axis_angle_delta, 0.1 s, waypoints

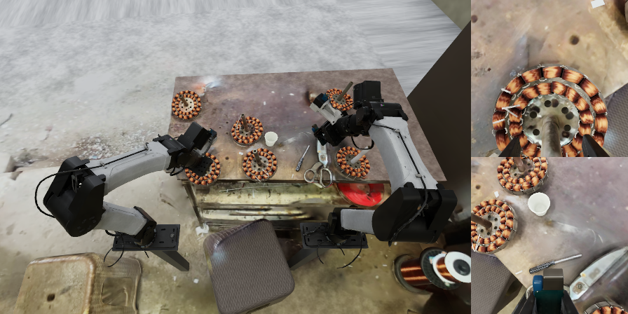R 281 -258 206, 41 39 -82, 68 -73 -1, 21. L 238 135 88, 38 -17 -91, -58 -81 -9, 52. Camera -198 22 862, 51 -1 -86, -1 -100 0

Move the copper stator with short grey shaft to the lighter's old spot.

right position: 0.0 0.1 0.0; rotation: 0.68 -0.16 -0.71 0.5; gripper: 0.0
left rotation: -0.76 -0.09 0.64 0.7; gripper: 4.8
